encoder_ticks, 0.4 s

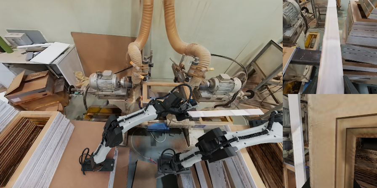R joints -81 98 112 -76 -23 21, 130 -615 317, 46 -37 -81, -87 0 -50, 42. L joints -62 121 117 -26 22 11, 234 -316 285, 7 -89 -46, -100 -8 1, 40. Camera -111 -9 849, 66 -2 -75, 1 -100 3
1131,3160,3327,1183,1784,2292,42,1347,3424,3382,1754,2294,2170,40

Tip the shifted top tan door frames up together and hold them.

1125,3153,3363,1170,1767,2316,0,1347,3424,3382,1754,2294,2170,0
